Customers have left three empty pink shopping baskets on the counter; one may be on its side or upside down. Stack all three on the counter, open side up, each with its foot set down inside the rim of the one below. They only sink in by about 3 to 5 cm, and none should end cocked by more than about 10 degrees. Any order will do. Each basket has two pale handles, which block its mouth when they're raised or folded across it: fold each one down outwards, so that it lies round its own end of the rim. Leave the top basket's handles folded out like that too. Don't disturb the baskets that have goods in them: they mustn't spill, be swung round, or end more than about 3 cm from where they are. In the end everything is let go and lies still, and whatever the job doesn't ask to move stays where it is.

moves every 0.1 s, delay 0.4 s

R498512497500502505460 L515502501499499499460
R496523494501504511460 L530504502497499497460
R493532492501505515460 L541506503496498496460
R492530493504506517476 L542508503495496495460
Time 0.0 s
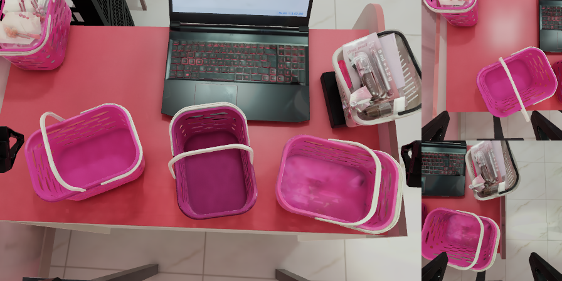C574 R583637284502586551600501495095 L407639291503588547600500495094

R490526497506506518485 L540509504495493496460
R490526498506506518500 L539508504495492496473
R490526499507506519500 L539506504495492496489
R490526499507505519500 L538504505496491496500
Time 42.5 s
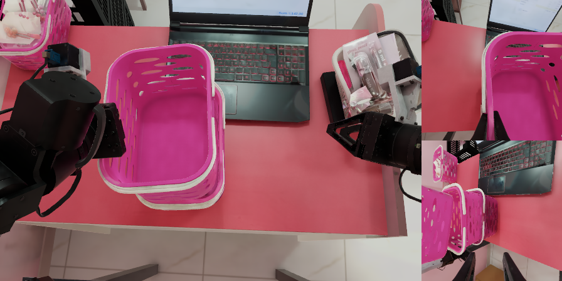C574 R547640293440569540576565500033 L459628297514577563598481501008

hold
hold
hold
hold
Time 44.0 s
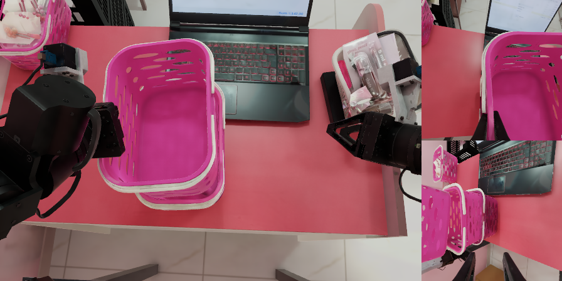C574 R547640293440569540576565500033 L459629298515574565598480500008

L505508500
L502507501
L501506503
L500505502
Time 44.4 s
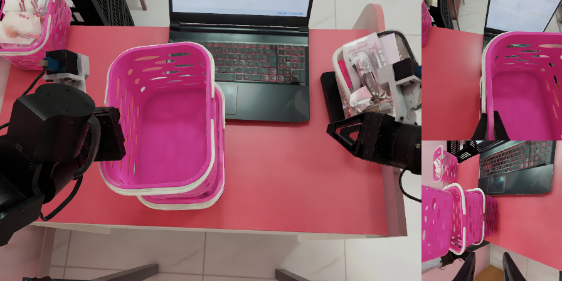C574 R547640293440569540576565500033 L459631298517573567598480498008

L498504502
L495504504
L494503505
L495504504
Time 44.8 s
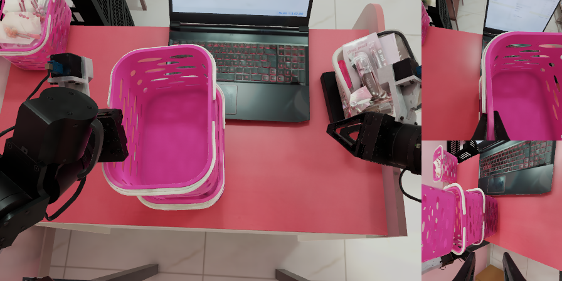C574 R547640293440569540576565500033 L460633298517572567598479497008

L495505504500501501493
L497505501502501504493
L500504499503501506493
L501504497504500508493
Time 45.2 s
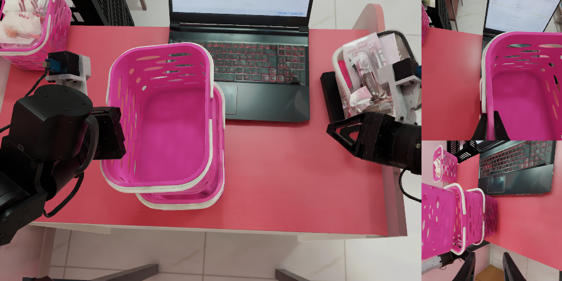C574 R547640293440569540576565500033 L459633300518572567598478497008

L501504496506499510493
L502504496506498511493
L501504496506498511493
L500504498506497509493
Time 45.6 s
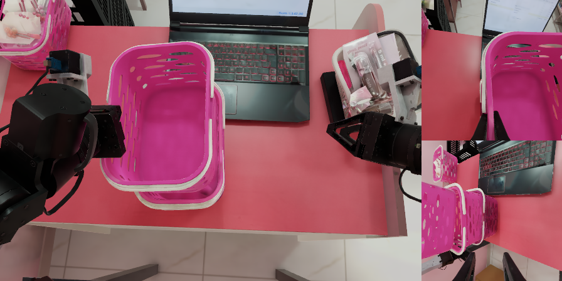C574 R547640293440569540576565500033 L459633300518571569598481495008

L498508499504497507493
L497511500503497505493
L496511500502497503493
L496509500502497503493
